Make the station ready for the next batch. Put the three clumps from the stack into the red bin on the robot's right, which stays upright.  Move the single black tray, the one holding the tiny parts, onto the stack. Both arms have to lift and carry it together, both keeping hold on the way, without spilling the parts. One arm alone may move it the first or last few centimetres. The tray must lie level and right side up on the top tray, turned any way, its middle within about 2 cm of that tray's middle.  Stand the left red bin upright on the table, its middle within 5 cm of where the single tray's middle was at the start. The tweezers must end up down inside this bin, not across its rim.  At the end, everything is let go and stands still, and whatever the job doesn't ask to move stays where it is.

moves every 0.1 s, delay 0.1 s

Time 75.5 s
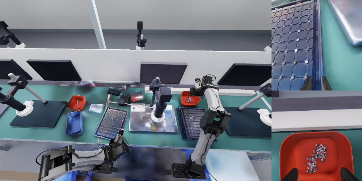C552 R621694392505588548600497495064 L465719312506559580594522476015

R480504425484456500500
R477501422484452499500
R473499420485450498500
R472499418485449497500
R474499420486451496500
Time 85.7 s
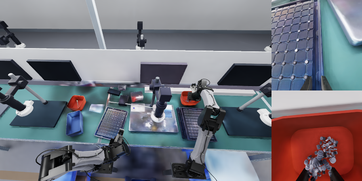C552 R620711391501594535599504489032 L465719312506559580594522476015

R506518513502502496512
R506519513502502496500
R505518511502502497500
R504512508
R502494504503501499500
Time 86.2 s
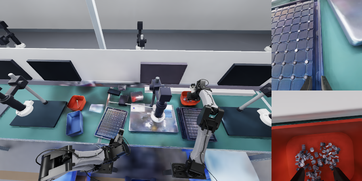C552 R621714393504593536599501487044 L465719312506559580594522476015

R501480500504500499500
R499460496505500499500
R498439494508500499500
R496429485508500499500
R493425476508500499500
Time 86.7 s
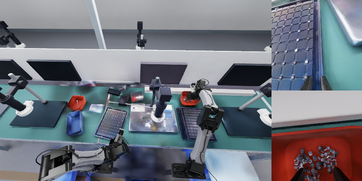C552 R621711395505592540599500486044 L465719312506559580594522476015

R488443456502501500500
R483467439496501502500
R479487424491502502500
R476493417490502502500
R473490415491502501500
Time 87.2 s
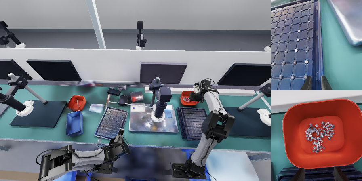C552 R616698377505592538599501485044 L465719312506559580594522476015

R470486417494502501500
R466486417495502502490
R464490416494501502490
R461494417494501503494
R458498415493501503500
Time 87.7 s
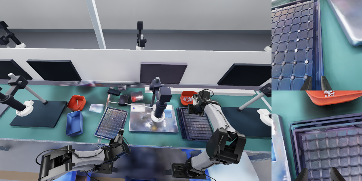C552 R602695348504595531599501483035 L465719312506559580594522476015

R455501413492501504500
R454501412492501504500
R453503412492502504500
R453505412491503505500
R452508417490504505500
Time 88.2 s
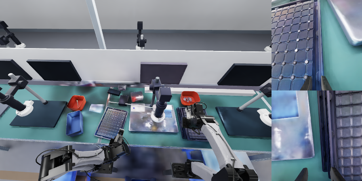C552 R581693321500596530599504487035 L465719312506559580594522476015

R454510422489505504500
R456512431489507503500
R461513438490509502500
R460513448491511501500
R457512455492512501500
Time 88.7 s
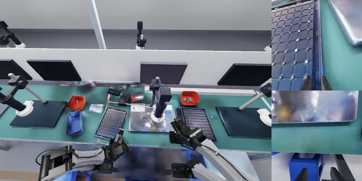C552 R555694299490596524599512494035 L465719312506559580594522476015

R449513468493513501500
R441510481495514502500
R430505499499514506500
R423501510501512508500
R423500522502510509500
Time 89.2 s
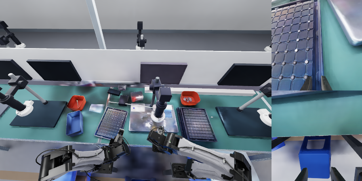C552 R529700288492598515599510488035 L465719312506559580594522476015

R424502529502508507500
R431504538502506505500
R436504544502505504500
R445505553501504502500
R453506560501504500500
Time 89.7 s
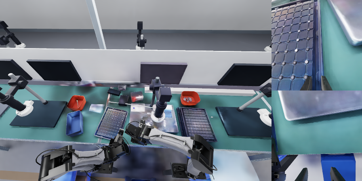C552 R496704302485597518597518481035 L465719312506559580594522476015

R461507563500504499500
R467509558499502497500
R471515544498500495500
R457517540 L503500499500504503490
R457515528502500505500 L507500498499506503490
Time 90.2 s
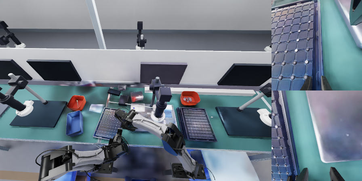C552 R479710326489598519596515476033 L463719312503559581596520482015

R478516511 L507500498499505502490
R496510500497500497500 L506500498499504501490
R502503496497500497500 L505500499499503501490
R507501493497500496500 L504500499
R510501492496499496500 L503500499
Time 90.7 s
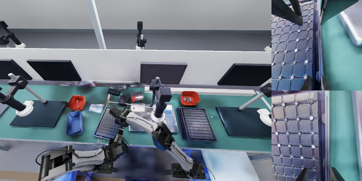C552 R468714334483596523594522476033 L464719312504559581595524478015

R510501492496499495500 L503500500
R511501493496499495500 L503500500
R509501493497499496500 L503500500
R508503494497499497500 L502500500
R506503496498499498500
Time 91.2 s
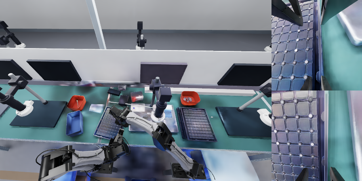C552 R469714333485597521595520476033 L464719312505559581594524477015

R504503497
R503502497
R502502498
R502501499
hold
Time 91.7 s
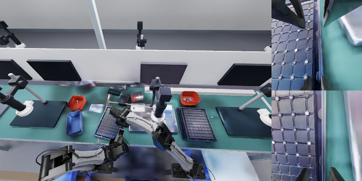C552 R470715332487597520595518475033 L465719312506559580594524476015

hold
R499497501
R499497501
R499496501
R499496501
R498495502
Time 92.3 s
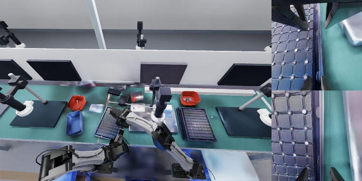C552 R471716332488597519596517476033 L465719312506559580594523476015

R498495502
R498495502
R498496501
R498496501
R498496501
R499497500
R499498499501498501500
R499503499
R498508500
R494508502
R492507503
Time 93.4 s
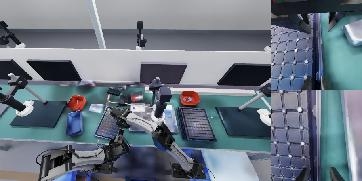C552 R472718331489598518596516477033 L465719312506559580594523476015

R493505503
R494506502
R495506501
R496506501
R497506501
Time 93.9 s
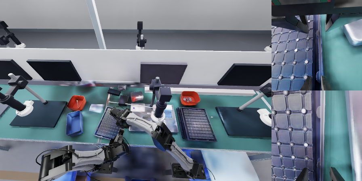C552 R470718332487597519596517477033 L465719312506560580594523476015

R497506501
R497506500
R498506500
R499507499
R500507499
R500506499
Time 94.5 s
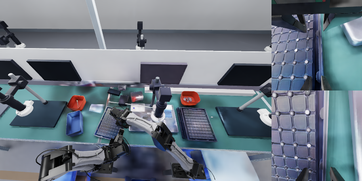C552 R470718332486597520596519478033 L465719312506560580594523476015

R501507499
R501507499
R501506499
R501505499
R500502499
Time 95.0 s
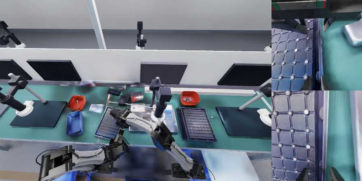C552 R470719332486597520596518478033 L465719312506560580594523476015

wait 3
R501502499
R501505499
R502507498
R503509498
R503506498500500500483
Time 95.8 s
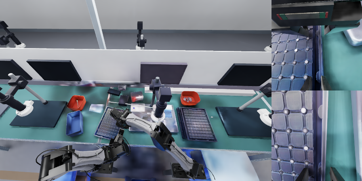C552 R470721332487597520596518478033 L465719312506560580594522476015

R503505498500500500483
R505505498499501499490
R506505498
R506505498499501498482
R506505498499501498482
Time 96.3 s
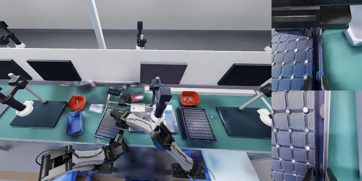C552 R469721332485597520596519478017 L465719312506560580595522477015

R505506498499501498486
R505506498499501499486
R505506498499501499486
R505506498
R505506498
R505506498
R505506498
R505506498
R505506498
R505506498
R505506498
R502498499 L500497500
R500491500500500500490 L500493500500500500490
R501484499 L501486499
R501476499 L503478499
R510466494501503500490 L510468493501502499490
R518457489502504500490 L517460488501504499490
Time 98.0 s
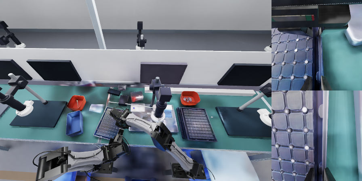C552 R469719331485597518595519477015 L464717311506561579594523476015

R534448479503509500490 L528453479503508499490
R544442472504511500490 L536447473504510498490
R548445465506515501490 L539452466505513498490
R559449458505519499490 L544458461504515495490
R553460457506520501490 L539468461505515497490
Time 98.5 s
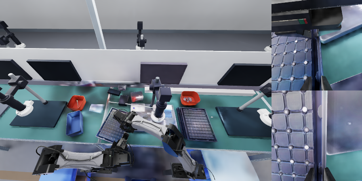C552 R483707319490598517592515465015 L476704299518563575589522460015

R549467457506521503490 L536476462505515498490
R552473461507521503490 L539481466504516498490
R556475466507521504490 L544483471504516497490
R562476477507519504490 L552483482504515497490
R568476484507518503490 L561484489503513496490
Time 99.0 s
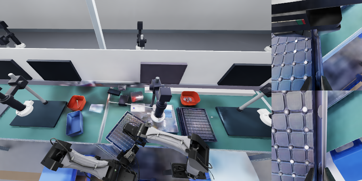C552 R504701300497598520580514442015 L492699283536563569576523439015

R573477492506516503490 L567485496502513495490
R576478498505516502490 L570485502501513495490
R578479502504516502490 L572486507500514495490
R578480504503516501490 L573486510499514495490
R579481506503518501490 L573488513499517495490
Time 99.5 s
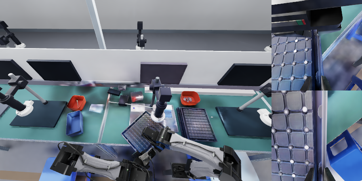C552 R528698296500597523569517429015 L514696281547561564564526428015

R578483507503519501490 L572489515498519495490
R576485508503522502490 L570491518498522496490
R576487508503523501490 L569493519498524496490
R571488508503524501490 L566494520497525497490
R567490508503523501490 L562496519497525497490
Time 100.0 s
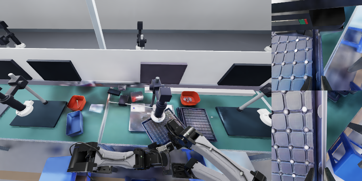C552 R561694299507597523545517412015 L543692289563561549543525413015

R562491509503522501490 L559497520497525498490
R559492510503520501490 L557498521497524498490
R559493512504520500490 L557499522497523499490
R559493515505519500490 L558499525498523499490
R556495519506517500490 L556501526498520499490
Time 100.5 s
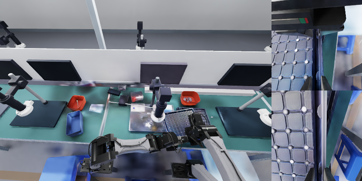C552 R588693301514598516513515402015 L567691298576561524513522403015

R553496522506514500490 L555502527498518499490
R547498521507511499490 L549503523499514498490
R542499520507508499490 L544505520499512498490
R532501516507505499490 L534507514498508498490
R527502515507503499490 L529508511498506498490
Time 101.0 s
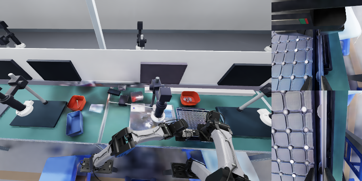C552 R608697306517598512490514401015 L587695307578562506490521403015

R518503513507501498490 L519509508498504498490
R511506510506499499490 L514512505498502498490
R506504508506498499490 L508509502
R504501505505498499490 L506506500497501498490
R504496506505498498490 L506502500498501498490
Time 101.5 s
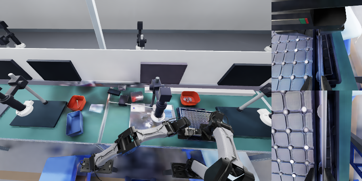C552 R613701307517598512486515402015 L592699310578562503486522403015

R504495506505498498490 L506501500498501498490
R504495506505498498490 L506501500498500498490
R504495505505498498490 L506501500497500498490
R503495504505498498490 L505501499497500498490
R501495504504498498490 L504501498497500498490
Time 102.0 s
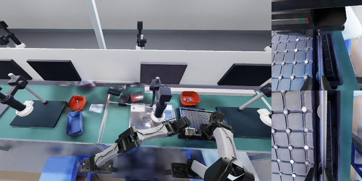C552 R614701308518598513486516402015 L593700310578562503486522404015

R500495504504498499490 L503500498497500498490
R500494504504498499490 L502500499
R499496502 L501500498
R498498502 L501502497
R498499501 L500503497
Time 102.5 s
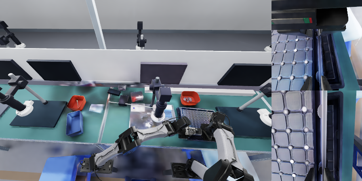C552 R615700308520597516488519403015 L594699311580560502486522403015

R498500501 L499504498
R498500501 L499504499
R498500501 L499503500
R498500501 L499504500
L499503500
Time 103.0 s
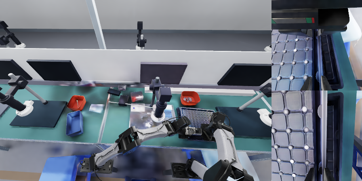C552 R615700308520597517488519403015 L594699311580560501486520403015

R498500501 L499504500
L499503501
L499503501
L499503500
L499503500
L499503500
L499503500
R499502500498501501490 L499505501498500501490
R499504501495501500490 L499506501496500501490
R499505501494500500490 L499507501493500500490
R500506502492500500490 L500509500492500500490
R500507502493500499490 L501509499493500500490
R501508502495500499490 L501510498495500500490
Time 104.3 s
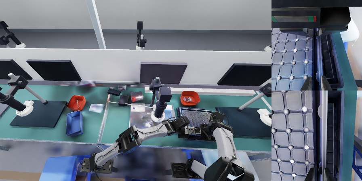C552 R615702308518597513488516402015 L594701311580560498486516402015

R501507502497500498490 L502510499
R501509502498500498490 L501512500
R500511501497500499490 L500513500
R499512500496500499490 L499514499
R499510499496500499490 L499512498
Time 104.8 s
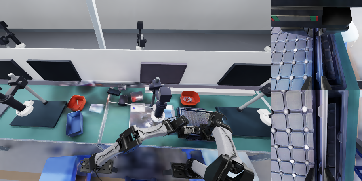C552 R615704309519597513488516402015 L594703312580559497486514402015

R499508499496500499490 L499510498
R499507498496500499490 L499508498
R499506498496500499490 L499508498
R499504498496500499514 L499506498499500501514
R499502498496500499514 L499503498499500501514
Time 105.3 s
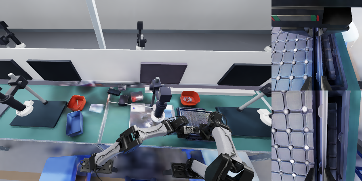C552 R615705309519597513488515402015 L594704312580559497487513402015

R499501498496500499512 L499502498500500501512
R506501493495503497500 L498500501
R509490492494503496500 L498490502
R509479492494503496500 L497480502503499501500
R513462492495501496540 L496462502503499501500
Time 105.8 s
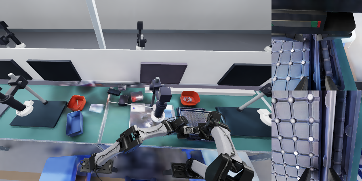C552 R612705311515598516491517402027 L594705311581559495486510402027

R516452491495500495540 L495445502503499501500
R526452486493493496540 L489436500504496501511
R535457481492488497526 L484430499505494499511
R535469479490486498516 L470437494506488501506
R527483481488485499500 L460434490508483500500
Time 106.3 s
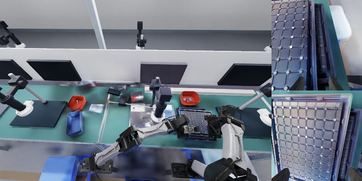C552 R621684316518595526499527404090 L590702309575566493487504401038

R513498481487489501500 L446433486509476501500
R507504481488494501500 L438432485509471500500
R505505482489499500500 L430436493509467500500
R507505484490502499500 L425439501509464499500
R508504484490503499500 L420446513508464499500
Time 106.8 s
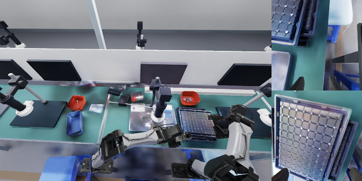C552 R624681314513596526513524404091 L565696297564577508510502401038

R509504485490504499500 L414454519506464500500
R508504487491504498500 L411460525505467500500
R507504488493503498500 L410464528505469500500
R506502490495502497500 L409467531505470499500
R505501494497502497500 L408469534505471499500
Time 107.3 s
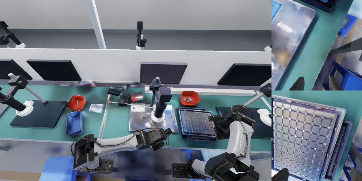C552 R625682312512597520511519402091 L534691299551582525544500410038

R503500497498501498500 L407471533505472500500
R502500499 L408472532505474500500
L407475533505476501524
L407478532504478501524
L408480531504481502513
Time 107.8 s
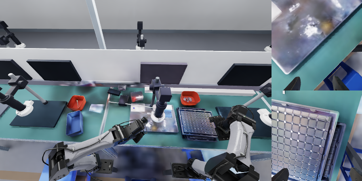C552 R626682311514597517510516402091 L500688311539584537572497431055

L411482528503485503500
L414483527504489504500
L416485526504492504500
L419485526504495505500
L422485527504498505500
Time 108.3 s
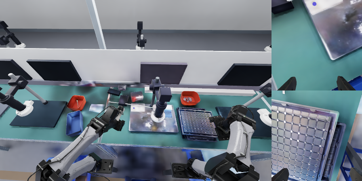C552 R626682311514597517510516402091 L465686327526587542590494457061

L426483529504500506500
L428480534505501506500
L429478537506501507500
L428478537507501508500
L428481537506500509500
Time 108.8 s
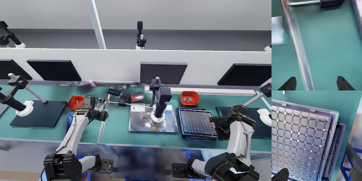C552 R626682311514597517510516402091 L434688341520589540596491472061

L427483537505500510500
L427486538504499511500
L426488538504498512500
L425491537503498513500
L424493538503497515500
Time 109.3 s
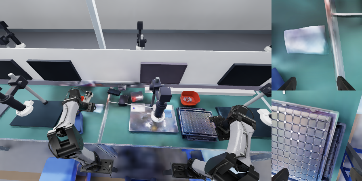C552 R626682311514597517510516402091 L406692358513591540598493483061

L426494537502498516500
L427496535502497517500
L439492527501498517500
L450488518501499516500
L466481508501500515500
